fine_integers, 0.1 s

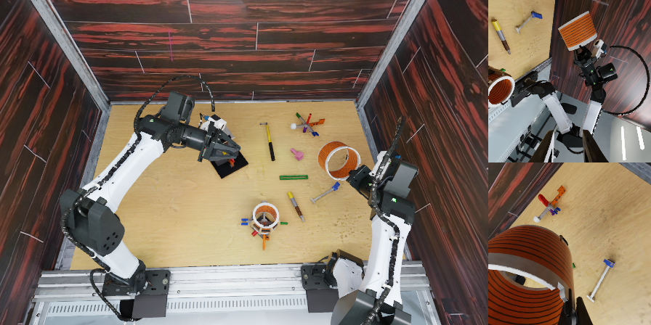R 267 -365 208, 75 7 -66, -40 -73 -54, 5. L 290 -4 312, -19 -93 -31, 22 -34 91, 29. Camera -108 -8 936, 50 -3 -86, -3 -100 1
26743,-36527,20787,-24097,8934,-10540,506,29013,-368,31200,18927,835,-3323,2905

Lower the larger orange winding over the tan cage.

29386,-34923,24753,-23909,5059,-13242,0,28734,-551,30840,18631,770,-3950,3000
